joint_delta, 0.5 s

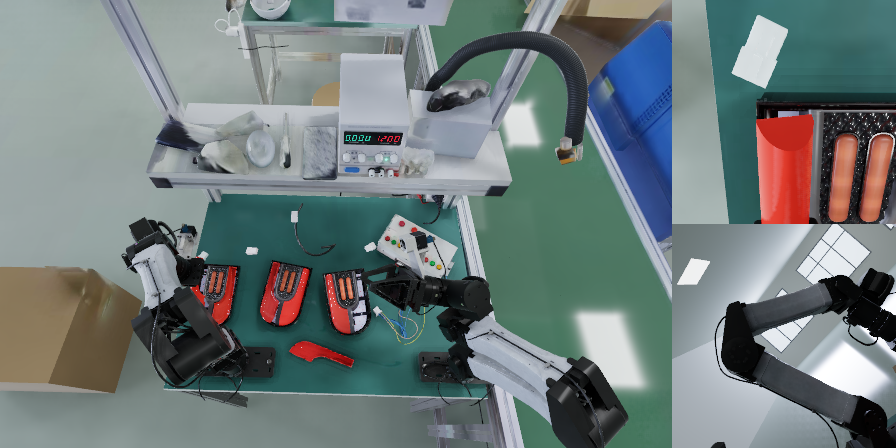R joints 36 48 9 67 -50 73, 109 -36 306, -1 95 30, 63 24 -74, 54. L joints 38 74 48 -56 7 38, 193 402 88, 18 -2 -98, -1 -100 1, 19. Camera -147 31 971, 50 1 -86, 2 -100 1

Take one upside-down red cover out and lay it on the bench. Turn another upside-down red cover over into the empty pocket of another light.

R500500499500501500501 L506497477514500506494
